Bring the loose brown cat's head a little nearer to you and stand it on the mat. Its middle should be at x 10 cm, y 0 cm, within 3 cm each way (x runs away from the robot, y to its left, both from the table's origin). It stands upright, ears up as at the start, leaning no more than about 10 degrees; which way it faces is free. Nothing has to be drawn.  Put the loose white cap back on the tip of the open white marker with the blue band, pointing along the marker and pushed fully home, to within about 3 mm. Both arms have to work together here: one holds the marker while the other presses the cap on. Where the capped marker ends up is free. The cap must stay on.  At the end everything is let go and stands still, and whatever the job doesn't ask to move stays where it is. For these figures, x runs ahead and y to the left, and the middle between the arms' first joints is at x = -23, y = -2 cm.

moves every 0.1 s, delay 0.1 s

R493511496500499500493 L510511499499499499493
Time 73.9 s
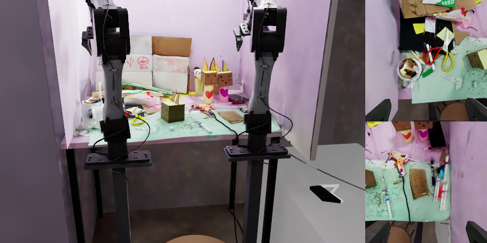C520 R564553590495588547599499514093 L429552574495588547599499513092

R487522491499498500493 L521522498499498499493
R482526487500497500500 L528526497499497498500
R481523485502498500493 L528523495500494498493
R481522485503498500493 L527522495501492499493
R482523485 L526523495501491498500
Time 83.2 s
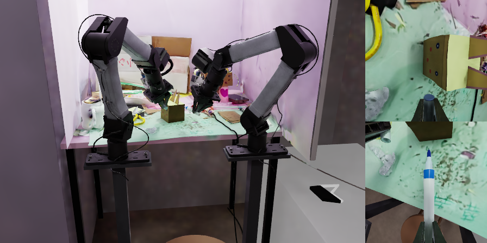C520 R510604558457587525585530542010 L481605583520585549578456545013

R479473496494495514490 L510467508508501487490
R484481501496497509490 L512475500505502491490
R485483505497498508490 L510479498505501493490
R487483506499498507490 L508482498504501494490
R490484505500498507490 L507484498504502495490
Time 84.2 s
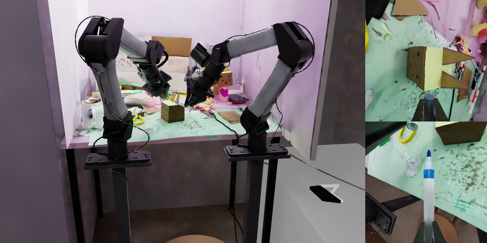C520 R503599557446582516579544542010 L482598586528578556570444544013

R493486503501499505490 L504490498502502497490
R494485504501499505490 L504490498502502497490
R494486503501499505490 L504490498502502497490
R494486503501499505490 L504490498502502497490
R494486503500499505490 L504490498502502497490
R494486503501499505490 L504492499502502497490
R494486503501499505490 L503495499
R494486503501499505490 L502497499
R494486504501499505490 L501498500
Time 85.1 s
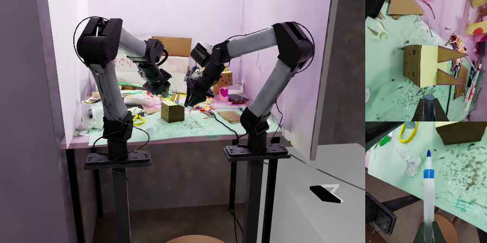C520 R503599557446582516579544542010 L483596586530577557570442542013

R494486503501499505490
R494486503501499504490
R495487503501499504490
R495487503501499504490
R495489502500499503490
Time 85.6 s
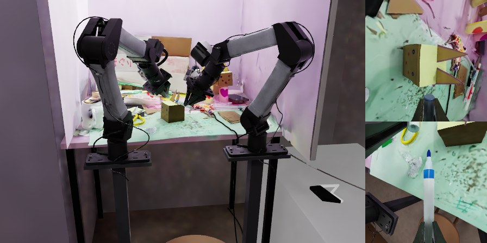C520 R503598558445582516579545543010 L483596586530577556569442542013

R496489503500499503490
R496489503500499503490
R496491502
R496492501
R497492501
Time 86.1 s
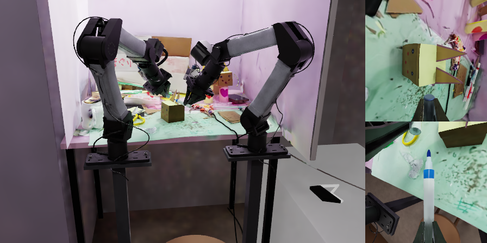C520 R502597558444581516578545543010 L483595586531577556569441542013

R497492501
R496492501
R496492501
R497492501
R497492501
R496492501
R497492501
R497493501 L504501500
R498494501 L506502500500499500490
R498495501500500501490 L508504500
R499495501 L507506500
R499497501 L505508499499497501490
R500498501 L504511498498496502490
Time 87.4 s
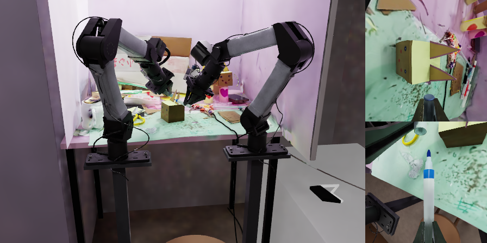C520 R502597558444581516578545543010 L487594586533574558569439539013

R501499500500500500490 L503513497497496502490
L500513498497496502490
L498513499497496503490
L497513499497497503490
L497513499497497503490
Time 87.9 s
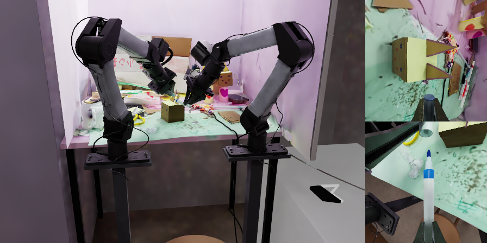C520 R502597558444581516578545543010 L488594585533574559568439539013

L497513499497497503490
L497513499497497502490
L497513499497497502490
L497513498496498502490
L497512498496498502490
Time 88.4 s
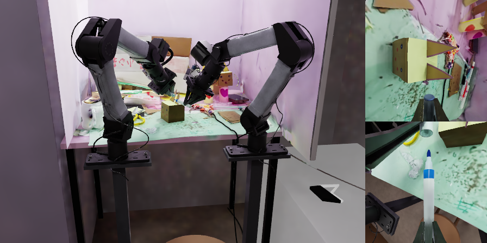C520 R503597558444581516579545542010 L488594586532574559568438540013

L497512499497498502490
L497512499497498502490
L497512498496498503490
L497512499497498503490
L497511499497498502490
L497512499497498502490
L497512499497498502490
L497512498497498503490
L497511499496498503490
L498511498497498502490
L499510498497498501490
L499511497497498501490
L500511496498498500490
L501511496
L501511495
L500508496
L499508497
